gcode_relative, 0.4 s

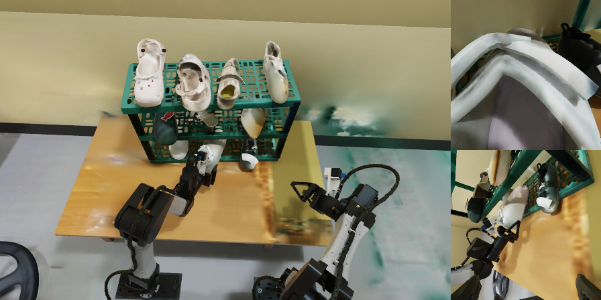R 280 -257 228, 67 63 -39, 9 -60 -80, 93. L 444 69 85, 89 -30 -34, -32 -95 -2, 79. Camera -89 -14 998, 55 1 -83, 4 -100 2

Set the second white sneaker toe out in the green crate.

T2 G91 G1 X-52.8 Y-0.9 Z13.3 A1.6 B1.1 C-15.9 S37.7
